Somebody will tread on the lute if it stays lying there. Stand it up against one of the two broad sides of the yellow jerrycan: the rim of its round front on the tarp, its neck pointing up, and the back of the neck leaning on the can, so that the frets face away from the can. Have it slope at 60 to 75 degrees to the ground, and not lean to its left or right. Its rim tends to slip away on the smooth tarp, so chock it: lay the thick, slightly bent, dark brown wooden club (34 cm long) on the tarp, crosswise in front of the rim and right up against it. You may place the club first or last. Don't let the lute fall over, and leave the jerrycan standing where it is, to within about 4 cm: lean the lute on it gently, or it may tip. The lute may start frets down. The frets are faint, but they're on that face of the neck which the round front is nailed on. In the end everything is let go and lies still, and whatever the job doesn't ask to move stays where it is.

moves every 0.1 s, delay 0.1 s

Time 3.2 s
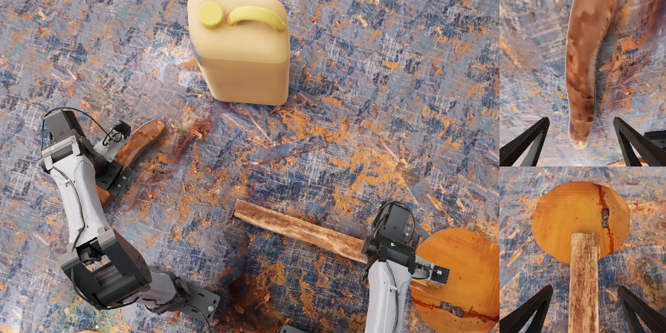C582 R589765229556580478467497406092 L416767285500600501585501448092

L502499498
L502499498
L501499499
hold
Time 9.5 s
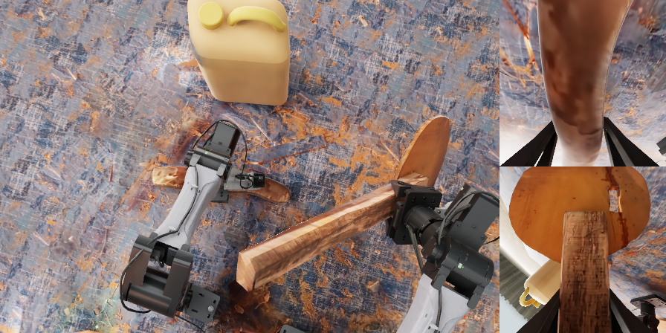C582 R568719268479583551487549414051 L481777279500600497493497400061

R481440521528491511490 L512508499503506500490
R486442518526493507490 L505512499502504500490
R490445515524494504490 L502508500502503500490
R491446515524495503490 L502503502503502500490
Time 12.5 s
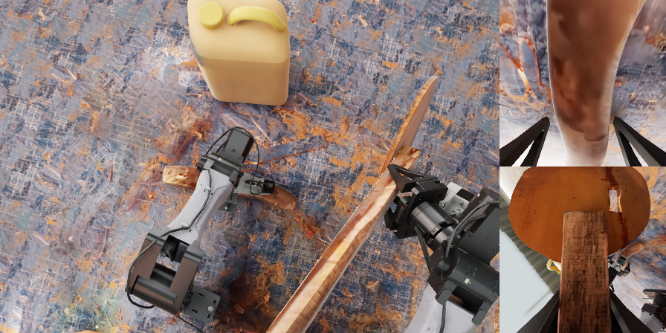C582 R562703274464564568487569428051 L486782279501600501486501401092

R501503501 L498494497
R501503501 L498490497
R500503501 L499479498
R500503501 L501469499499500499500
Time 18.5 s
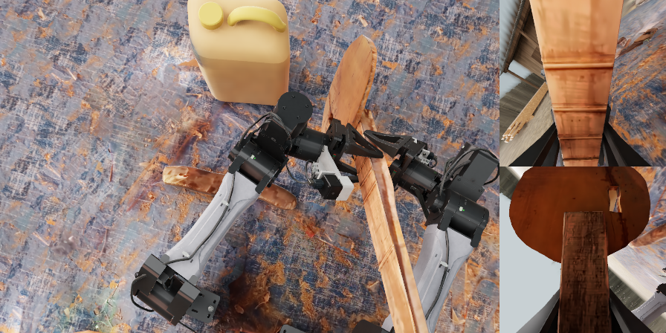C582 R552711291425529559474570433051 L554699278595512470470569434051

R499497499 L501505504501497501490
R499497499 L501505504501497501490
R499496499 L501504503
R499496499 L501503503
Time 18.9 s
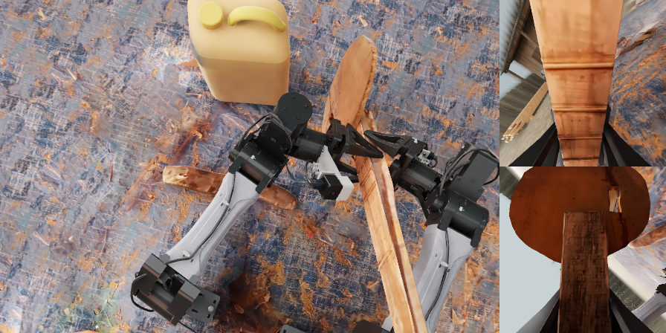C582 R552711291425529560474570433051 L554699278595511470470569434051

R499496499 L500503503
R498496499 L500503503
R498496499 L500503503
R498495499 L499503503
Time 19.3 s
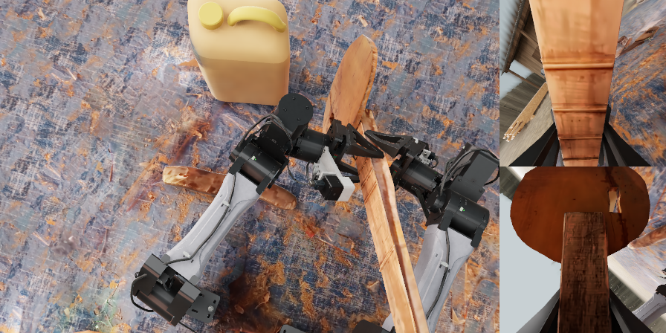C582 R552711291425529560474570434051 L555699278595512470471569434051

R498496499 L499503503
R498496499 L499503503
R498496499 L499503503
R498496499 L499503502
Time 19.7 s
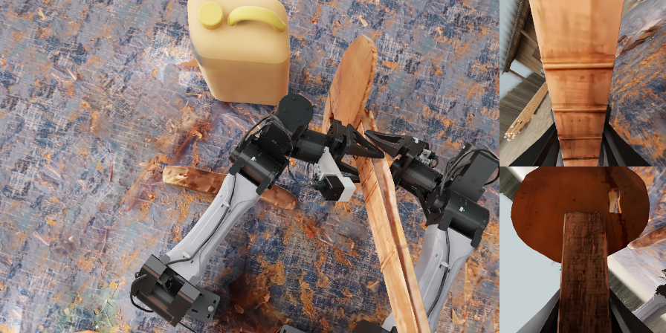C582 R552711292425529560474570434051 L555699278595512471471570434051

R498496499 L500503501
R498496499 L500503501
R498496499 L500502501
R498496499 L500502501
R498496499
R498496499
R498496499
R498496499
R498496499
R498496499
R498496499
R499497499500499501540 L500500501
R499498499500499501540 L500499501
R501504500500500499533 L500493500
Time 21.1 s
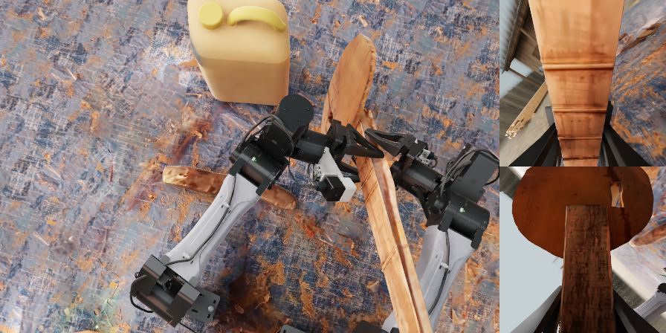C582 R552708291424527560474572435074 L555701278595514473471568433051

R503519502496501500500 L501479498502504496490
R507523501495501501500 L500470494503506495490
R511526500495501501500 L500463493503507494490
R520529496494501501500 L501459492504508493490
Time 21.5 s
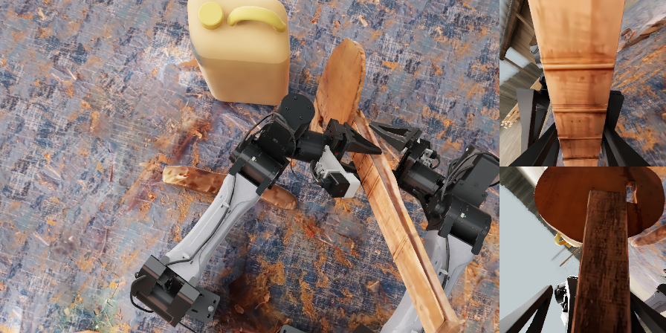C582 R551705290424526560476574438092 L555702280596518477471564429051

R528534494493501500500 L501455491505509492490
R538537491493502498500 L500447489506509490490
R546545492493502496500 L499440485507509488490
R549561495493502490500 L498426479505507486490
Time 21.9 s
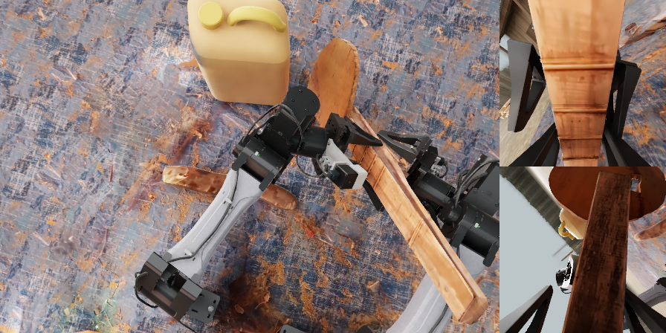C582 R553697284422520560474577441092 L556704284596524483471559425051

R550576498492501485500 L499412474503506484490
R545589498490499478500 L499392472502501480490
R541595498490497472500 L500371468501497477490
R536599497490494467500 L499354462501493472490
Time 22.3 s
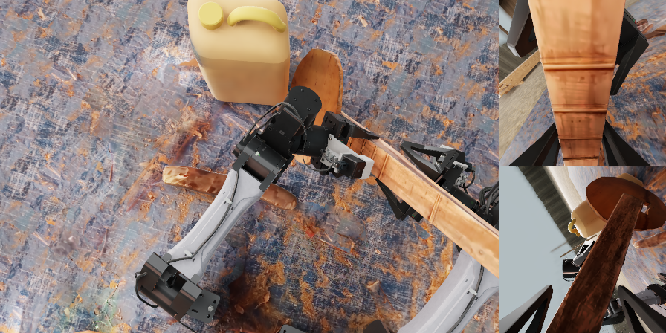C582 R561693280425517564481587455092 L556706286595531490476547415051

R531602494489493462500 L493337466498485469490
R526603495489490458500 L485326469497480464490
R524601494488490457500 L479320474499476460490
R521599493487489456500 L474326478501475458490
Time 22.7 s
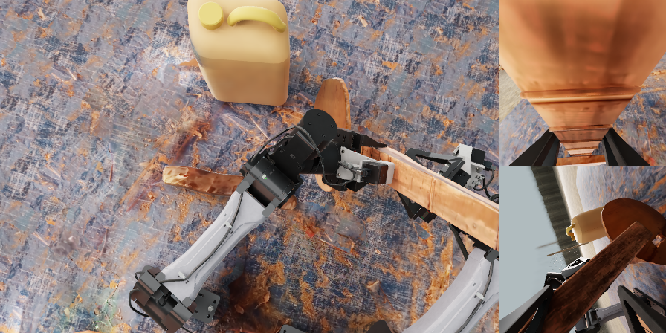C582 R566697279430526566505595468092 L558700282593536506494530405051

R519591493488489458500 L469336479505476458490
R520585497490489458500 L464350482507477460490
R519583500491489458500 L461359488508477460490
R521580504492489457500 L454367501511476462490
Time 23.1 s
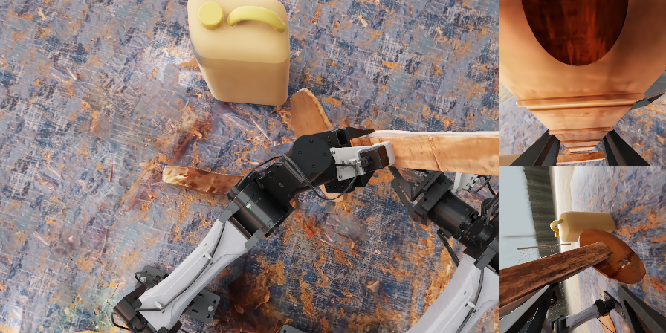C582 R563701277435541564536591478092 L551688286586535537532520407051

R524578507493490456500 L450372511514475463490
R526576510494491456500 L445377521517475464490
R527575512495492455500 L441378529520475464490
R529573514496493455500 L437380534523474465490
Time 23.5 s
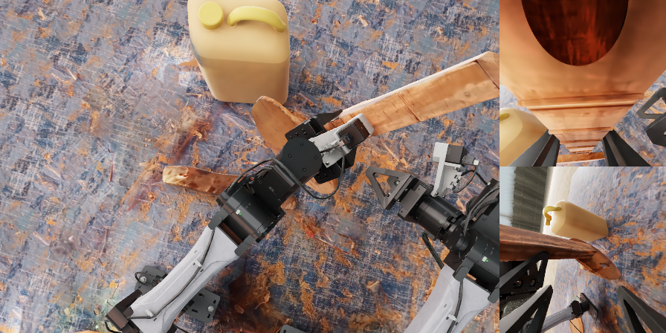C582 R557701276442551563563577495092 L539689297568539562562516423051

R531571516497493455500 L439383535525475466490
R533568519498494455500 L442392531525476468490
R534567521498495454500 L446400530525477469490
R534566522498496454500 L449411528524477471490
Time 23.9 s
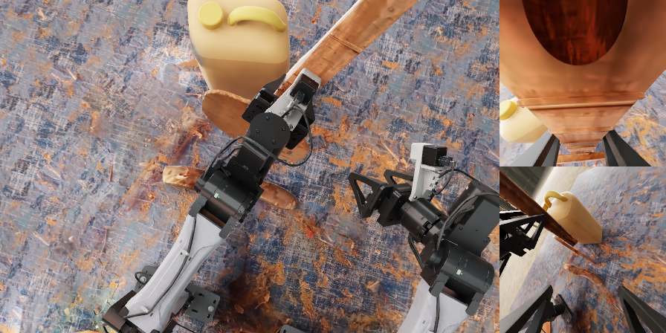C582 R552701276451557566582555514092 L517689314540539583585517451051

R535564523499497454500 L451421527523476472490
R538563524498500457500 L460427522522479474490
R540563524496502461500 L467429519522483475490
R543563524494505466500 L481425512523489476490
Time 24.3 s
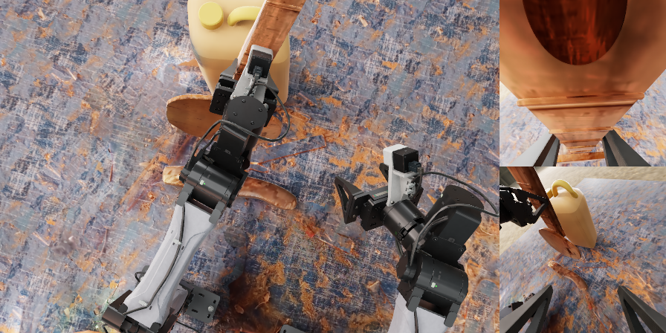C582 R548700277459558570591528530092 L498692323512541591596517479051

R544564524491507471500 L490422508525494476490
R545565522489509475500 L501417505527499476490
R545565521487510479500 L507413503528503476490
R544566520486511481500 L510413503528504477490
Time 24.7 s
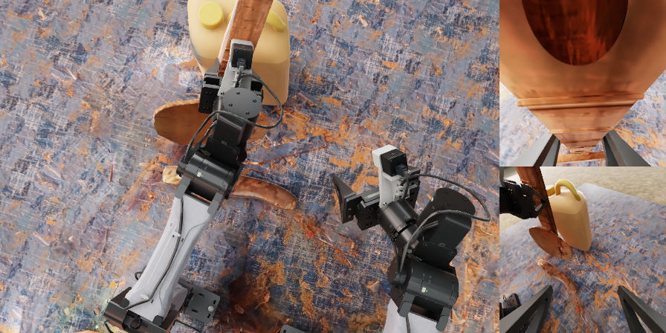C582 R548699278464557573593514535092 L491695325501543590598517491051

R543565519485511482500 L511413503528505477490
R543566519485511483500 L511413503528505478490
R541562517485511484500 L512413503529505478490
R538555516485511487500 L512413503528506479490
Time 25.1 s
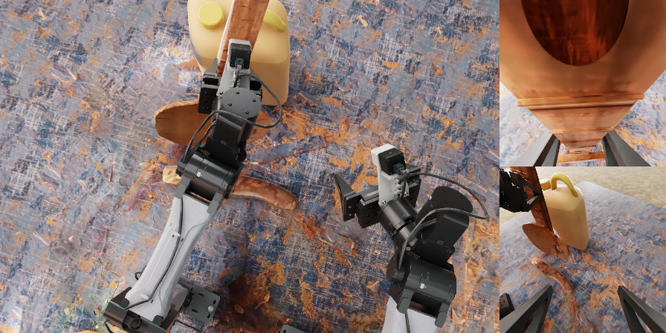C582 R550703279467559573593509535092 L491695325500543590599515493051

R534545512487511488500 L513414503528506480490
R529532507490510490500 L512416503528506482490
R523520502493509491500 L510425502526504485490
R518512500495508493500 L507438502523503488490
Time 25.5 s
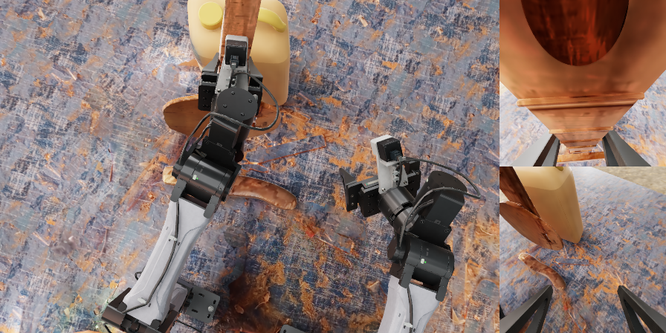C582 R554713283472567569595507532092 L493688325506537593599507491051

R514508500496507494500 L506453505519502491490
R511507500496505496500 L506467508515501493490
R508505499497504498500 L506477509511501495490
R504502499498502499500 L505483508509501496490
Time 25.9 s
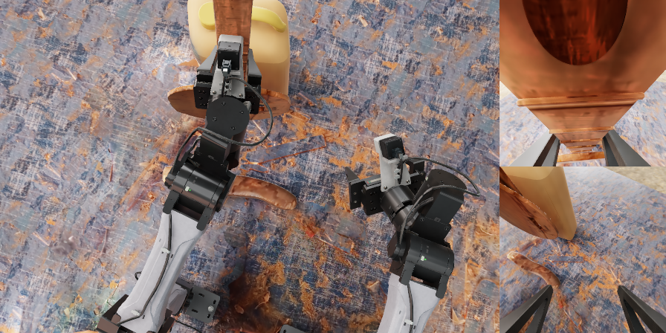C582 R557715283479570568596503527092 L493678324509526596600502490051

R501499499 L505486507507501497490
R500498499 L504489507506500498490
R499498499 L503493506504500499490
R499497499 L503496505
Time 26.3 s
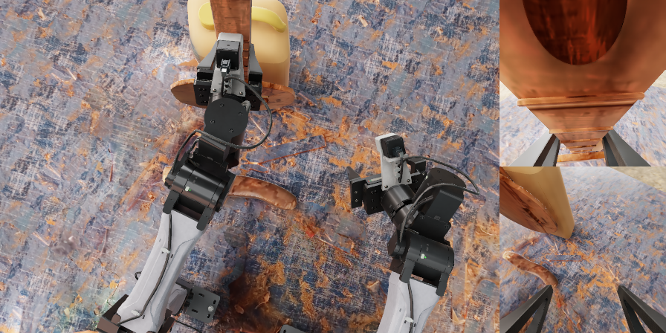C582 R558716283481571568597501526092 L494674325510521597599499490051

R498497499 L502499504
R499497499 L502500504
R499498499 L502500504
R499499499 L502500504
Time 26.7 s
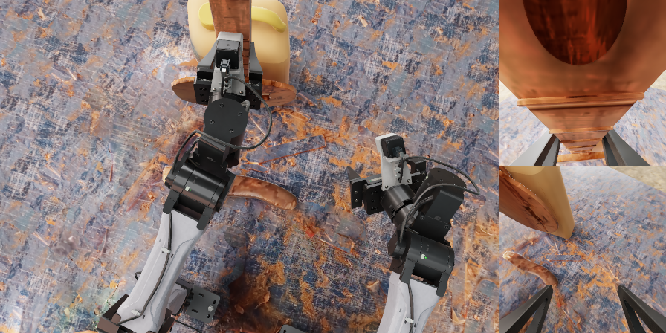C582 R558716283481571568597501526092 L494674325510520597599499490051

L501498502
L501497501
L500497501
L500497501
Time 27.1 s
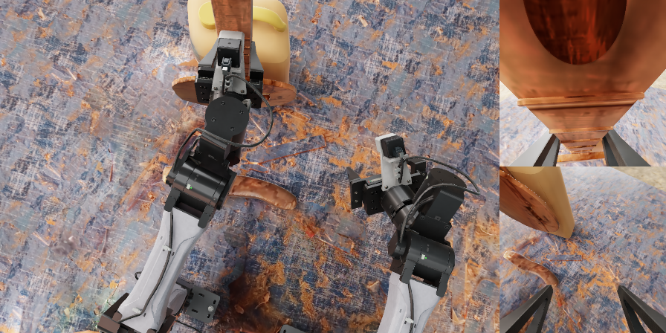C582 R558716283481571567597502526092 L494674326510520597599499490051

L500498501
L500498501
L500498501
L500498501
L500498501
L500498501
L499500501500500499490
L499502502498500499490
L499507502493501499490
L499513502488502499490
L498522501484503498490
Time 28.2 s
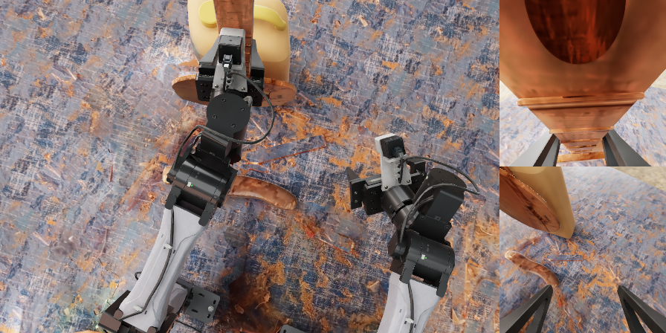C582 R558716283480571567597502526092 L494674327510522597599500489051

L497531500481503498490
L497542500478502498490
L500551499476502499490
L501557497475502500490
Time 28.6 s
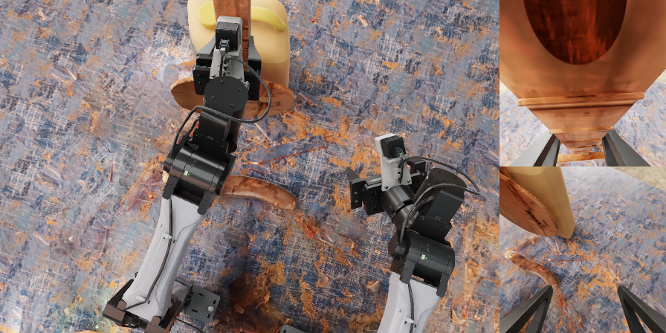C582 R558716283480571567597502526092 L493678329511532594599498489051

L501558496475502500490
L500548494479501499490
L498536492483501499490
L497522490488500498490
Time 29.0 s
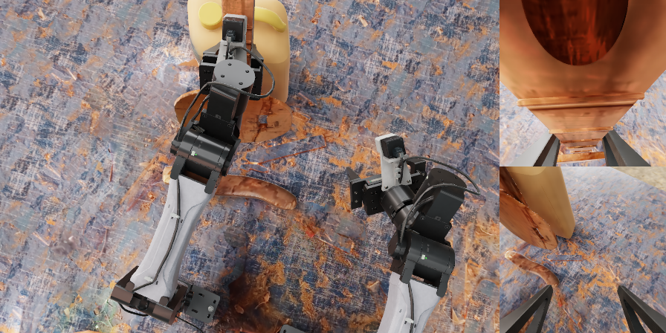C582 R558716283480571567597502526092 L494692331512549587599498488051

L497513489491500498490
L497509490493499498490
L496509491493499498490
L496512491492499498490
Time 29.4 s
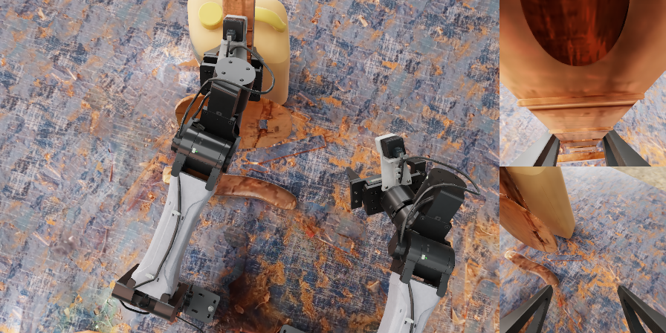C582 R558716283480571567597502526092 L495693331512551585599498487051

L496513491492500499490
L497514491492500499490
L498512492494500500490
L499509494496500500490
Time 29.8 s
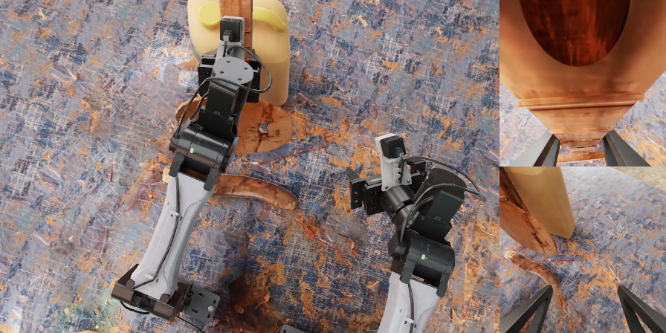C582 R558716283480571567597502526092 L494694330512554583599496488051

L499505496
L499503498
L499502499
L499502499
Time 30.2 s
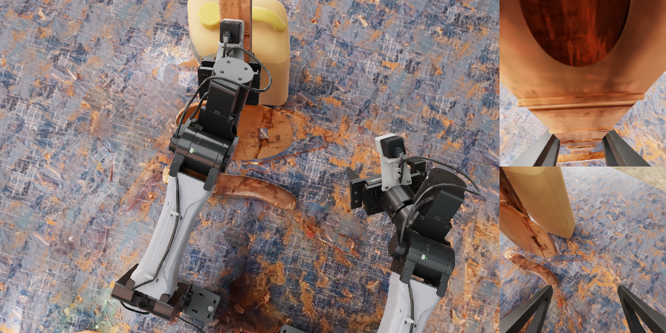C582 R558716283480571567597502526092 L494696329513556582599495488051

L499501499
L499502499
L499501499
hold
L499498499
L499497499
L499497499
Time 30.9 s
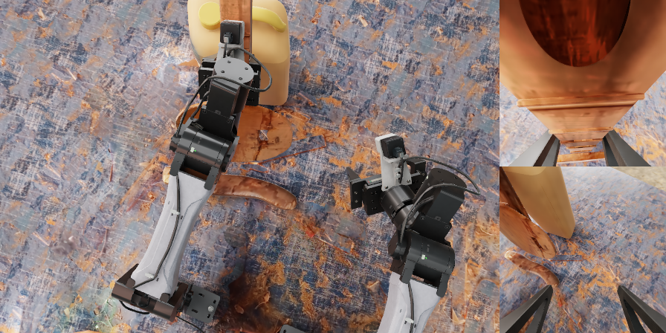C582 R558716283480571567597502526092 L494697329512557581599495488051

L499495499
L499494499
L499494499
L500497499500500500490
L500500499499501500490
L500507497496502500490
L500514496494502500490
L500520496492503500490
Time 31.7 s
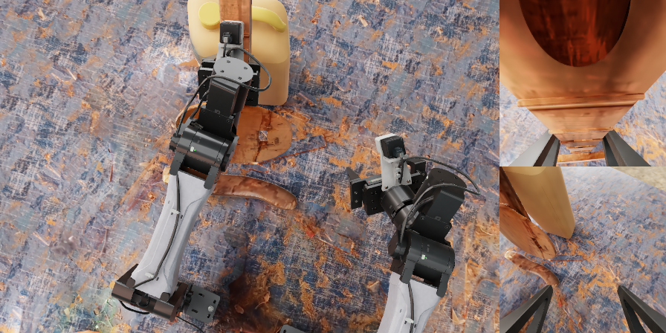C582 R558716283480571567597502526092 L494698329513557581599495488051

L501526495491503501490
L502528495491503501490
L502527495492502502490
L503521496493502501490
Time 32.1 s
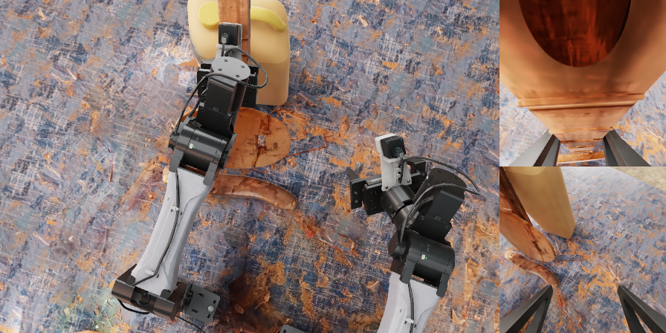C582 R558716283480571567597502526092 L493702329514561578599494487051

L502515497495501501490
L502510497496501500490
L502510497497501501490
L502509498497501501490
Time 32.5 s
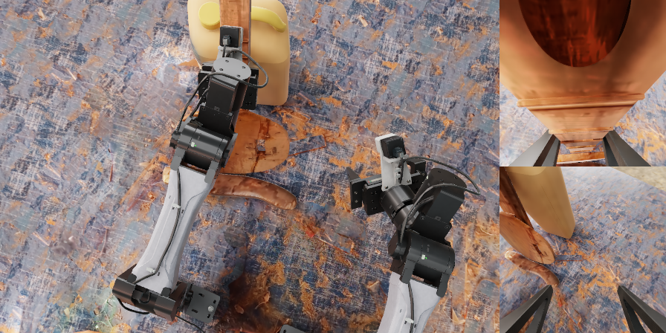C582 R558716283480571567597502526092 L493705328514563576599494487051

L502509498497501501490
L502507497497501500490
L502507497497501501490
L502507497497501501490
L502507497497501500490
L502507497497501500490
L502507497497501500490
L502507498497501501490
L501506498
L500506498
L500506498
L499506498
L499506498
L499506498
L500506498
L500506498
L499505498
L499505499
L499505499
L500504499498500500509
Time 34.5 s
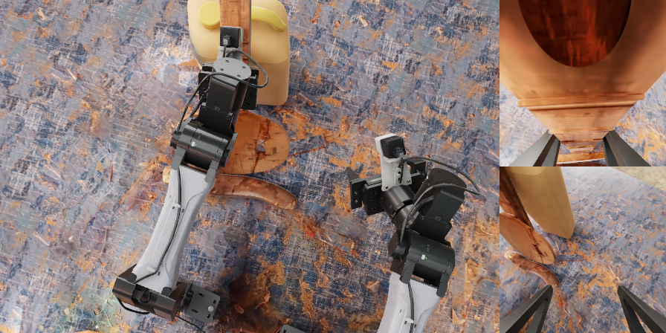C582 R558716283480571567597502526092 L493705328513563576599494487051

L500504499
L500503499499500500500
L501499502
L500498502
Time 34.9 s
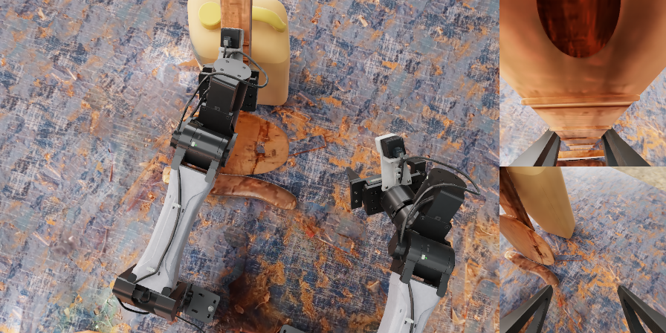C582 R558716283480571567597502526092 L493706328514565575599494486051

L500497503502500500500
L500497503502500500540
L500497502502500500540
L500498502502500500523
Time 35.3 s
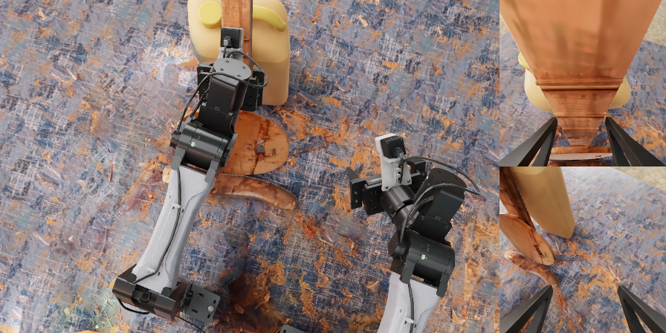C582 R558716283480571567597502526092 L493706328514564575599494486079

L500500502
L500500502
hold
hold
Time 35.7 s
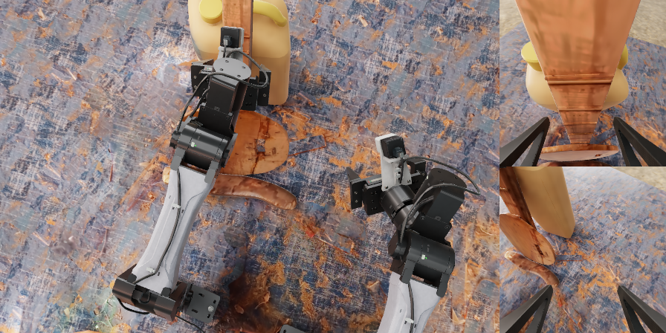C582 R558716283480571567597502526092 L494705328515563576599494486092

L499499497
L498499494
L497493484
L495488477
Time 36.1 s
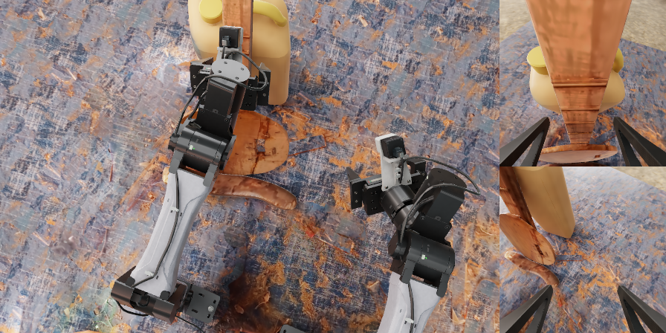C582 R558716283480571567597502526092 L493702327515561578599493486092

L492483467497499502500
L492481459495499502500
L492481458495499503500
L491481461495498503500
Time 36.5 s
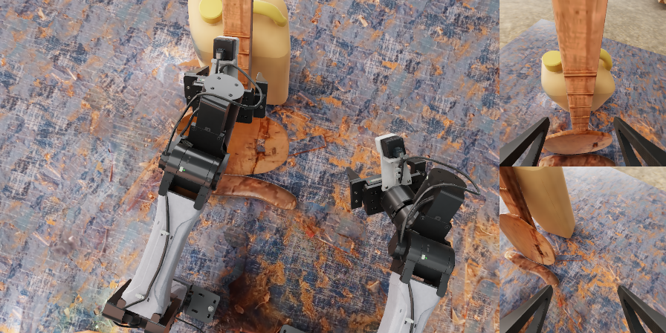C582 R558716283480571567597502526092 L492694319517559579599493484092

L491490469494497503500
L492498477494497503500
L493507485493497503500
L495510491493497502500
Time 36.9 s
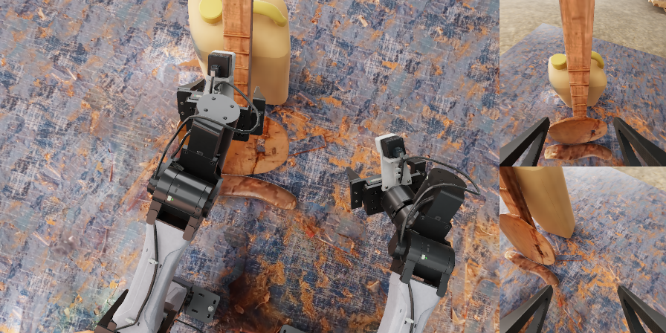C582 R558716283480571567597502526092 L491687311517559579598493484092

L496509494495497502500
L497507495496497501500
L497506496496497501500
L497506496496497501500
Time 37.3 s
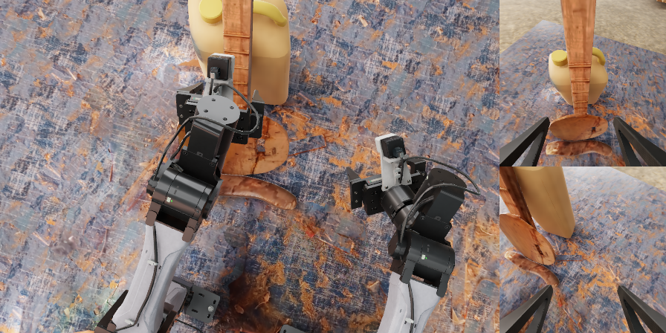C582 R558716283480571567597502526092 L490688310516560578599494484092

L497505496497498501500
L499504498498498501500
L499504500
L500503500
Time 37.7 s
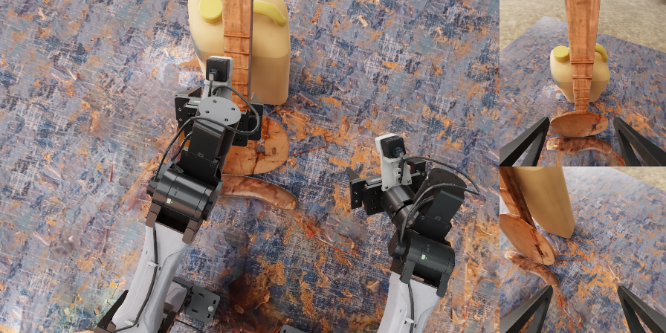C582 R558716283480571567597502526092 L490689309514562577599494486092

L500502501
hold
L501501501
L501501501
L501501501
L501501501
L501501501
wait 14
R495503499499501500500 L500501502
R489506499 L500502503
R475516496496503500500 L501505506
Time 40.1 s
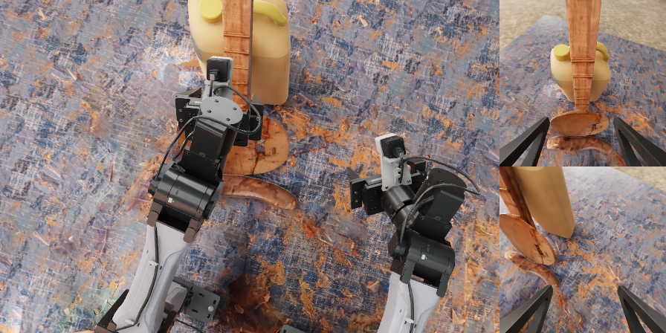C582 R558716283480571568597502526092 L490690309513563577599494487092

R462527493494505499500 L502508508501501500500
R449535488492507499500 L502512512502501500500
R447535486493509498500 L503515515
R450536486494512497500 L503515516504500499500
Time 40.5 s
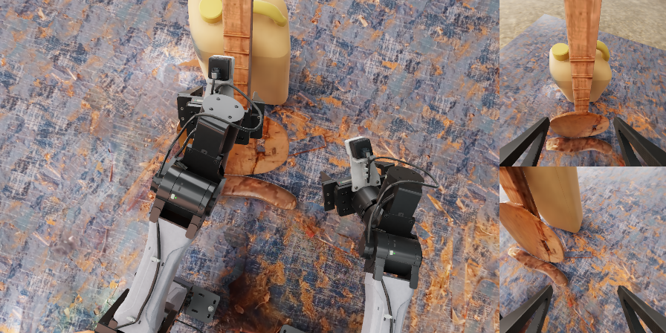C582 R544725281480576561597505526092 L490692310513563576599495487092

R452537486495513497500 L503512517505501499500
R454538486495515497500 L502512517505501499500
R455538486496515497500 L502508516506501499500
R456537486497516497500 L502508517507501499500
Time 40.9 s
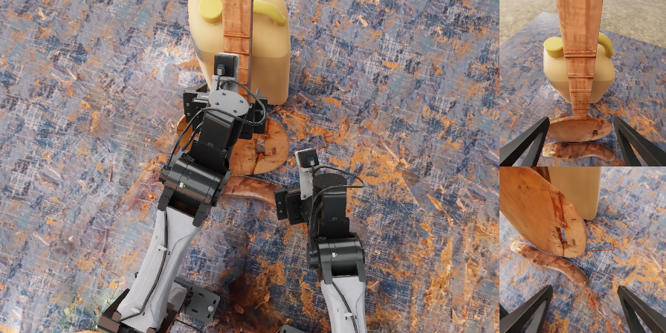C582 R524739276484582555598505521092 L492698314513563577599495487092

R457539485498516497500 L501510517506501499500
R457542485498516497500 L500510516506501499500
R457548485496516496500 L500508516507500499500
R458552483496516496500 L499509517507500499500
